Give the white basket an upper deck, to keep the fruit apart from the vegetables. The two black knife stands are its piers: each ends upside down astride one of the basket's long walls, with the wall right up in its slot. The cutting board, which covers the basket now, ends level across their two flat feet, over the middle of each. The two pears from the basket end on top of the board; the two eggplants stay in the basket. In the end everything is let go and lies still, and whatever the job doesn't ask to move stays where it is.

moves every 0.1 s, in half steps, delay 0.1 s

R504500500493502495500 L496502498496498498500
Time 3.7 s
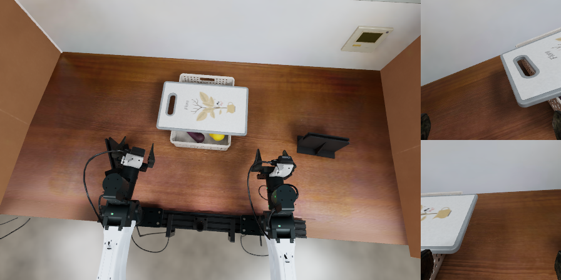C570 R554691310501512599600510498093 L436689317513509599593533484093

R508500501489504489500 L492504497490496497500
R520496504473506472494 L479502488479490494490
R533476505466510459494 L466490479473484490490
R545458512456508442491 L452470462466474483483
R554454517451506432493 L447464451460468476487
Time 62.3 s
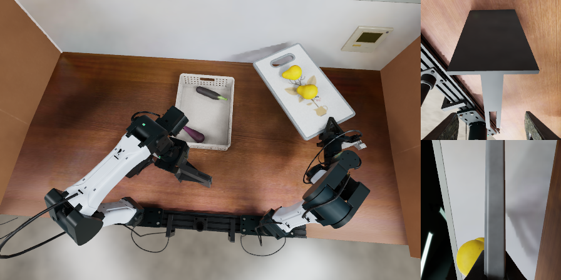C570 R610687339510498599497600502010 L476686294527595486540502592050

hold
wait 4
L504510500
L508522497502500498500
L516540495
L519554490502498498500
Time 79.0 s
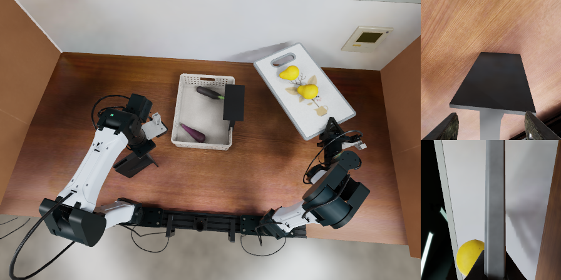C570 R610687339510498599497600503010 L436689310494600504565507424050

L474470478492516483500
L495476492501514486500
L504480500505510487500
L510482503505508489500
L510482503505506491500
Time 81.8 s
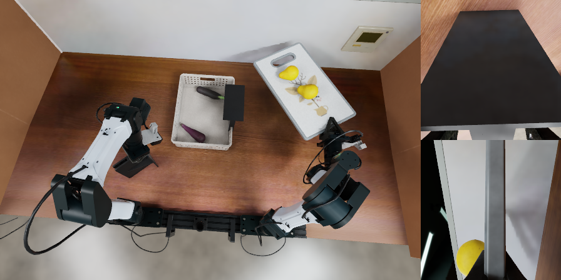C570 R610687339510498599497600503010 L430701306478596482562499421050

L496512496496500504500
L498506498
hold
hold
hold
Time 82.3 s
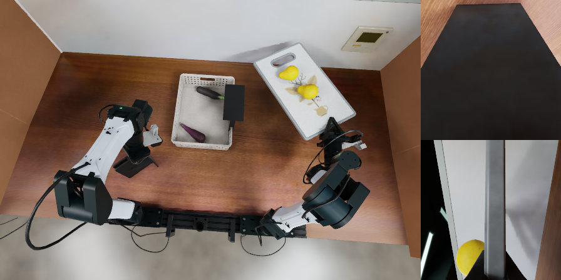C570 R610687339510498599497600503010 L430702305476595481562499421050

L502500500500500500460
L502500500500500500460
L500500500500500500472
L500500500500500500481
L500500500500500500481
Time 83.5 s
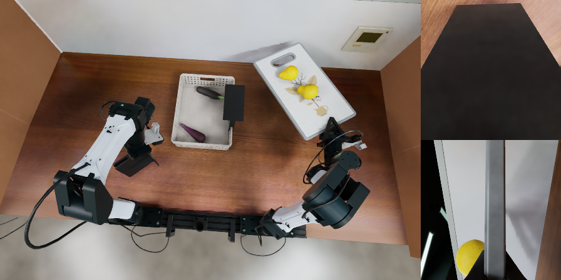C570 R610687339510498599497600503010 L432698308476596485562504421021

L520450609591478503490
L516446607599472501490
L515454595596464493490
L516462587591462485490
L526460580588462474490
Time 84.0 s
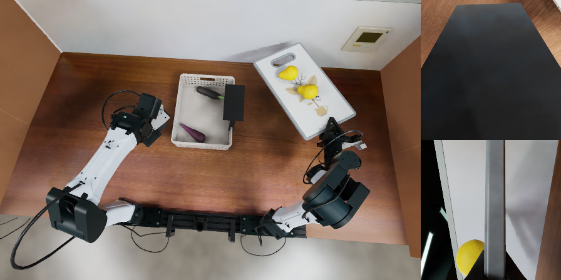C570 R610687339510498599497600503010 L442694335480585549574546451021

L531456575585464464490
L536452565580468454490
L537450557575470447490
L542454542567476441490
L546456536562482436490
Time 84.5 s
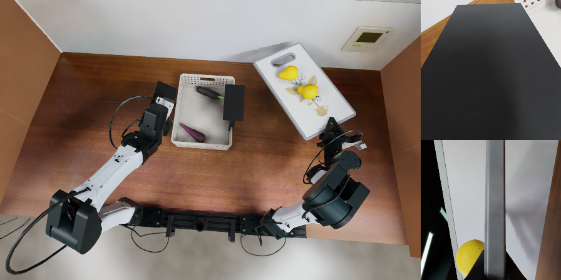C570 R610687339510498599497600503010 L452691349491556582592537485021

L546466524550490437490
L546482516539496440490
L539498506522502456490
L532502503513504467490
L520490504510504479490
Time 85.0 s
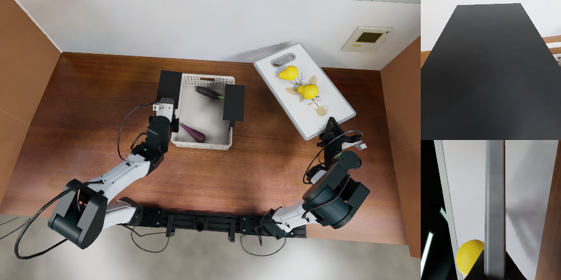C570 R610687339510498599497600503010 L460692352504534594600506494021

L515478507509502485490
L509474505507502489490
L509472505507502491490
L509472505507502493490
L507472505508502495490
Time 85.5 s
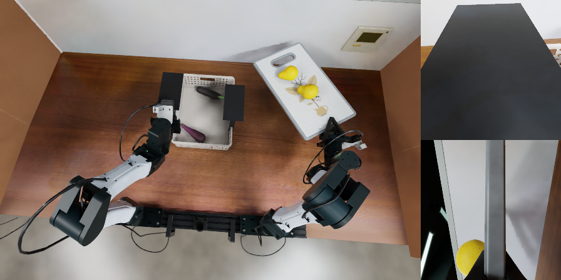C570 R610687339510498599497600503010 L461692352505534594600503494021

L507472505508502495490
L505472506508502495490
L505474506508502497490
L503476506508500497490
L500478504506500497490
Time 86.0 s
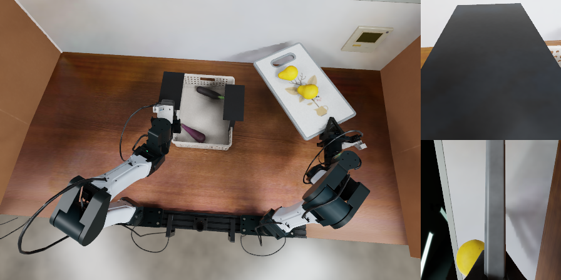C570 R610687339510498599497600503010 L462691352506533594600502493021

L500482504
L500484504
L500488504
L500492504
L500496502
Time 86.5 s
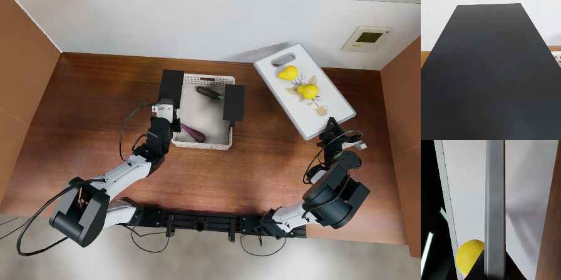C570 R610687339510498599497600503010 L462689352507531595600501493021

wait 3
L500504502
L500506502
L500512504
L501518506
L500526504
L500538502
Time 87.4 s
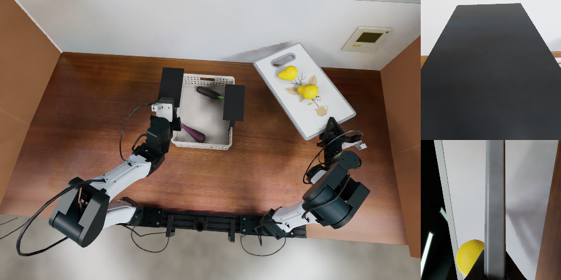C570 R610687339510498599497600503010 L462687353507527596600499493021

L498546500492500503490
L496550498490500505490
L496548496490500505490
L497546494490500505490
L497544492490500505490
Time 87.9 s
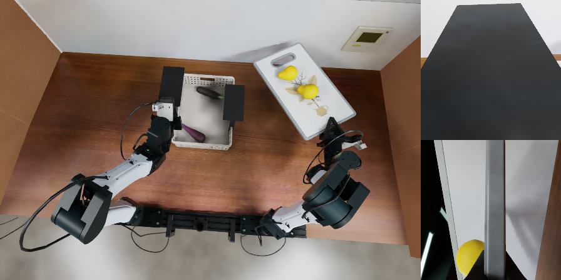C570 R610687339510498599497600503010 L463687354507527596600499493021

L495544492490500505490
L493544495490498505490
L493544495490498505490
L493542493490500505490
L495530492494500503490
L497516494
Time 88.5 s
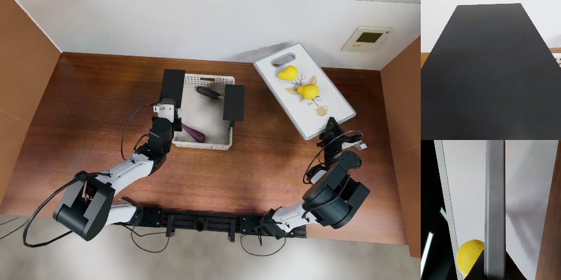C570 R610687339510498599497600503010 L463692353507530595600501493021

L500506498
hold
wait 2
L500508500
L498512500
L498518500
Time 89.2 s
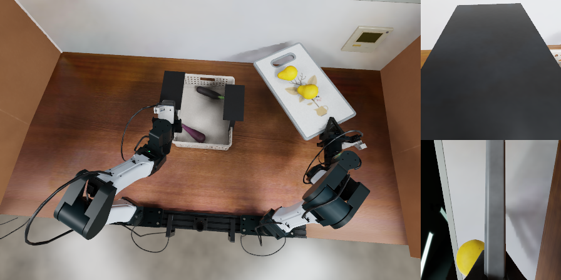C570 R610687339510498599497600503010 L462693353507530595600500493021

L500520498
L500518498
L500516500
L500516500
L500514500
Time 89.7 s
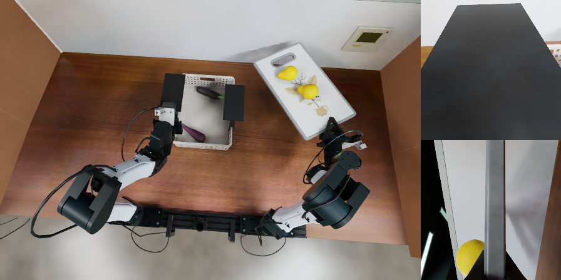C570 R610687339510498599497600503010 L462697353507530595600500493021

L500518500
L500518500
L500516498
L500518498
L500516500
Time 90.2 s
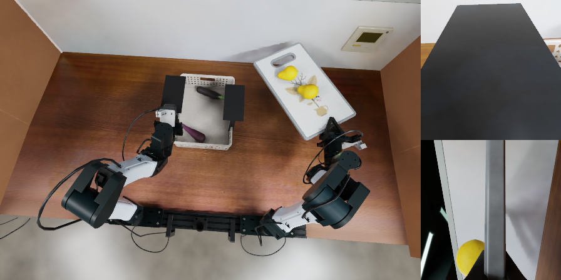C570 R610687339510498599497600503010 L462700353507530595600500493021

L500516500
L500518498
L500518500
L500516500
L500518498
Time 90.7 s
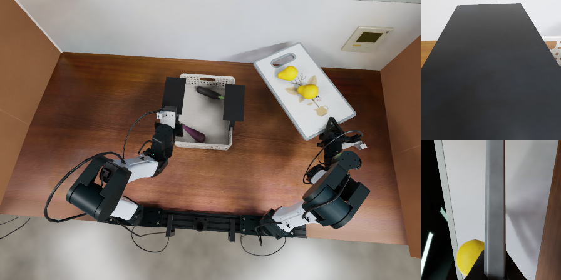C570 R610687339510498599497600503010 L462703353507530595600500493021

L498518498
L500518500
L500518500
L500518500
L498516498
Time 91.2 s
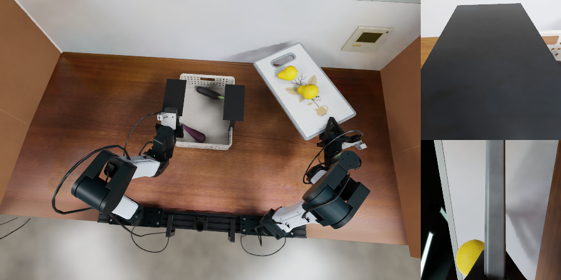C570 R610687339510498599497600503010 L462706353507530595600500493021

L498518498
L498520498
L498518500
L500520500
L500520500
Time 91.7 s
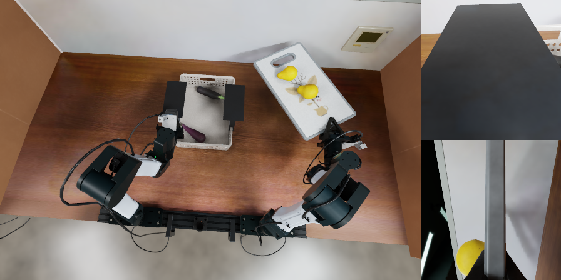C570 R610687339510498599497600503010 L462709353507529595600500493021

L498522498
L498530496494500503490
L497536494492502505490
L500500500500500500490
L500500500500500500490
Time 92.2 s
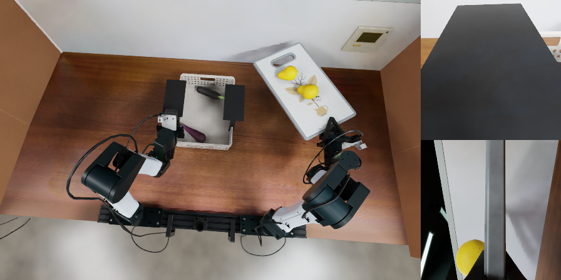C570 R610687339510498599497600503010 L463708354507526596600499493021

hold
hold
L500502500498500500537
L500502500498500500537
L500502500500500500527
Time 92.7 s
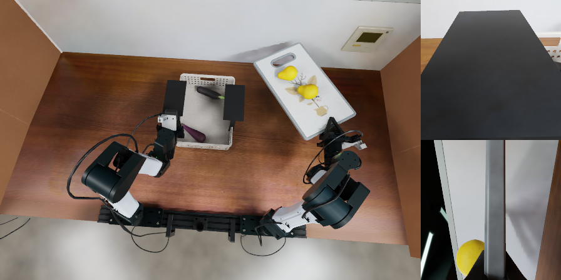C570 R610687339510498599497600503010 L463708354507526596600499493056

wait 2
L500504498
hold
L499502490
L498500482
R492500505500496500491 L494494460
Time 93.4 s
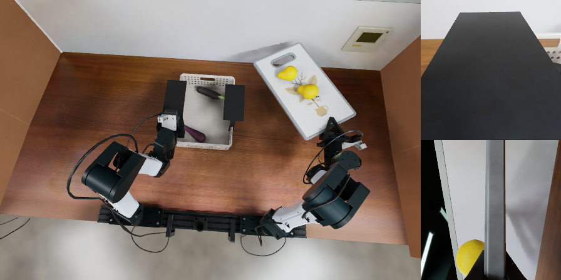C570 R610687339510498599497600503010 L462709353507526596600499493056

R485500509500492500491 L493484444
R460500524500480500491 L494476436
R439500536500470500491 L492478436
R403498555500454500491 L486480439500496500500
R378498568500440500491 L481480444498496502500
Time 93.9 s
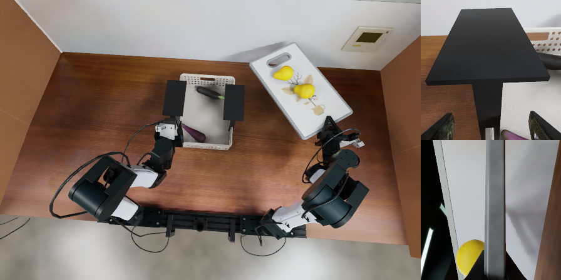C570 R604686342502497600497600503010 L462706341509527596600499491056

R364500571500432500491 L464472457496496502500
R360508567496432502491 L453468468494496505500
R359516561494434505491 L442462477492498503500
R361516559494436505491 L436460480490502503500
R363518555494438505491 L438456478492506501500
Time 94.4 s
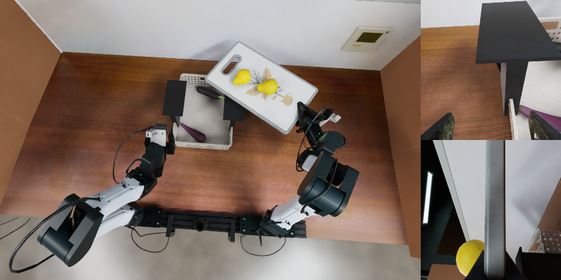C570 R575683355458495591498600505010 L451702333503537593600503495056

R364522551492442505491 L448444477494510501500
R366526547490444505491 L451434472496510498500
R367530543488448505491 L453424470500510496500
R387534537488458503491 L461422468504508496500
R404536531488466503491 L471430467506508497500
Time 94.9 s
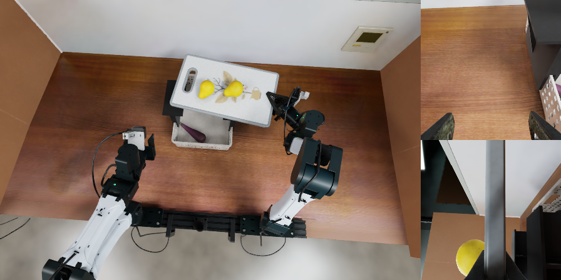C570 R547683364427495568497600504010 L435696324501547588600501498056

R436536526490478503491 L484442475506508499500
R460534524490486503491 L490452483508508499500
R482532520490494503491 L499462494508508501500
R494528517490498503491 L504472500506506501500
R495526515490500503491 L506474501504506502500
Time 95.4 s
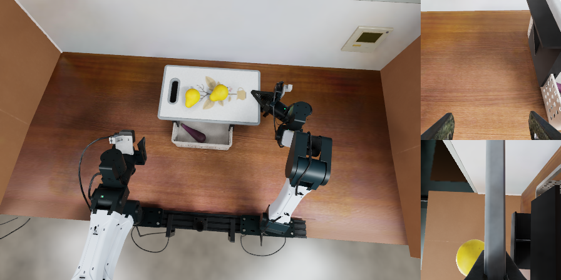C570 R538685365420495559497600504010 L432691320504546589600500496056

R495526515490500503491 L502474502504504502500
R495526515490502503491 L502474504506504501500
R495526515490502503491 L500476504506502501500
R497524512490502503491 L500482502
R499516510494502503491 L500488502
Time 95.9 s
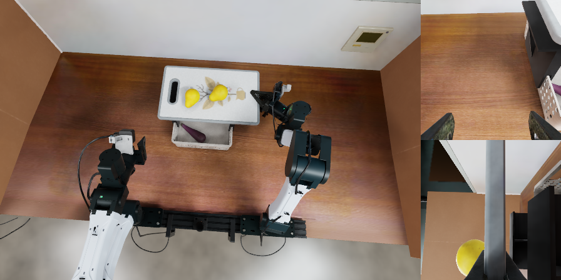C570 R538688366419496559496600501010 L433688321505545589600500495056

R503504508 L500492500
R502498504
hold
hold
hold
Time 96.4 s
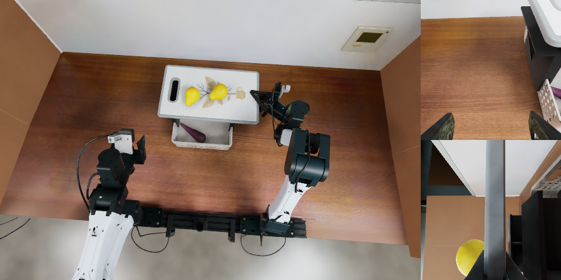C570 R538688367420497560495600499010 L433687321505544590600500494056

hold
R500506498
R498514498
R498524498498498498491
R500532498496498496491
R498526498
R498524496
